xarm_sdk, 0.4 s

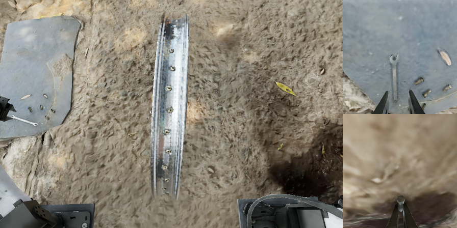R 5 -530 9, -3 7 -100, -58 81 7, 6. L 404 631 -62, 11 -7 -99, 94 -32 13, 25. Camera 60 -1 870, 33 -2 -94, -3 -100 1
right.set_servo_cartesian([5.4, -529.6, 9.4, 175.9, 0.9, -144.4])
right.set_gripper_position(52)
left.set_servo_cartesian([404.2, 631.1, -62.4, 172.6, 1.4, 70.9])
left.set_gripper_position(234)

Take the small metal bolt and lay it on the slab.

right.set_servo_cartesian([22.9, -518.1, 33.7, 176.1, 3.2, -142.0])
right.set_gripper_position(0)
left.set_servo_cartesian([404.4, 631.2, -62.3, 172.6, 1.4, 70.9])
left.set_gripper_position(242)
